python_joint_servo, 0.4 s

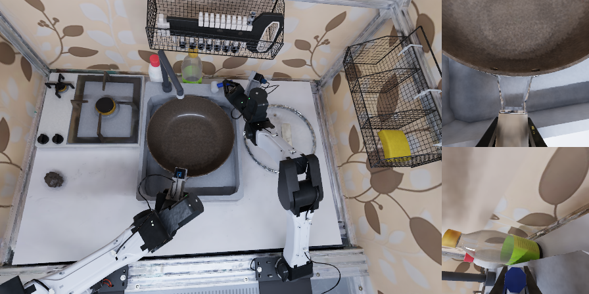R joints 12 138 96 29 -15 58, 645 -119 132, 86 46 -21, 5 -50 -87, 16. L joints -58 88 55 -31 -26 -40, 250 51 107, 57 -10 -81, -19 -98 -1, 28. Camera 143 9 862, 32 -13 -94, -4 -99 12
right.servo_j([0.207, 2.409, 1.680, 0.503, -0.268, 1.020])
right.gripper.move(0.016)
left.servo_j([-1.011, 1.531, 0.962, -0.544, -0.446, -0.701])
left.gripper.move(0.028)

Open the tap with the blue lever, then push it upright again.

right.servo_j([0.197, 2.414, 1.652, 0.555, -0.288, 1.069])
right.gripper.move(0.010)
left.servo_j([-1.042, 1.515, 1.061, -0.651, -0.513, -0.749])
left.gripper.move(0.000)
